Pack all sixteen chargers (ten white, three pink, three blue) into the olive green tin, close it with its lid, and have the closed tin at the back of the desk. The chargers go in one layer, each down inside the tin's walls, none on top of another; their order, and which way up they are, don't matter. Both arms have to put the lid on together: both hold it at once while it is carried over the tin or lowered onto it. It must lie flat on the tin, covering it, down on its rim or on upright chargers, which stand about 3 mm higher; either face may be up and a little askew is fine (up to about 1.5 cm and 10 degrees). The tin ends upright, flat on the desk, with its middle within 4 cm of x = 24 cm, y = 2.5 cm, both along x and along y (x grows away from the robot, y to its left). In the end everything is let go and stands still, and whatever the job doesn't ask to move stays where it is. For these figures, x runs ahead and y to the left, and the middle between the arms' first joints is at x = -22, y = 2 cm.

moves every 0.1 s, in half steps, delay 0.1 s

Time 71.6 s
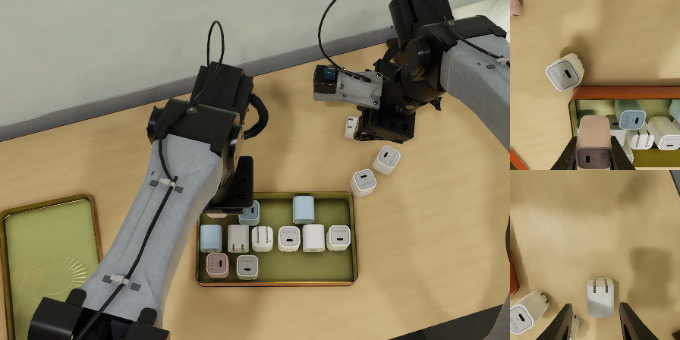C571 R536699336467595503516502599047 L484694302501600501600499500029

R501498504 L501510498
R501498504 L501510498
R499512502 L500528500
R499526502 L500546500
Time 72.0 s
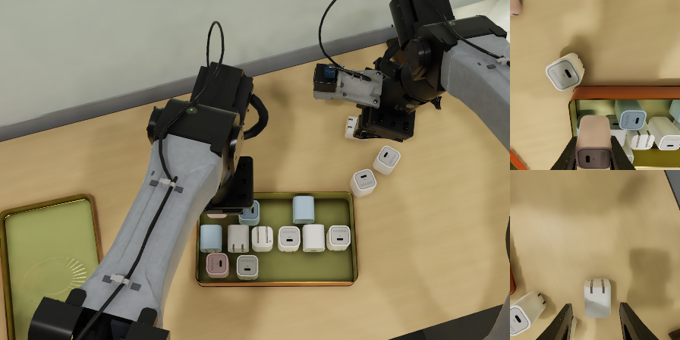C571 R536699337467594505516501599047 L484694302501600501600499500029

R501534498 L499556496
R502540494 L498558493
R502532494 L499550491493500502490
R502522494 L498538493
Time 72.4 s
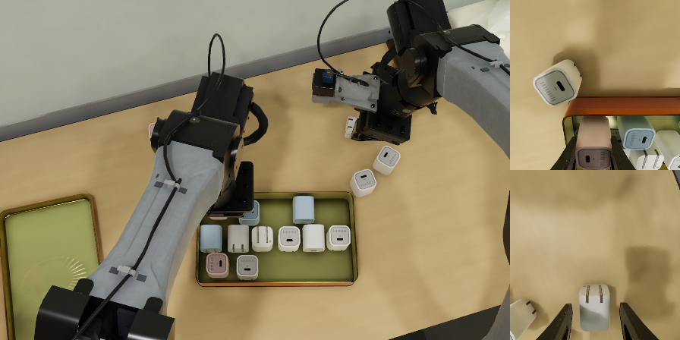C571 R536704337467594506516500599047 L485700303501600502600499500029

R501512496 L498526493
R501508498 L499520496
R498496506502498501474 L501508503498500499514
R498486512506498502474 L503496510503500499507
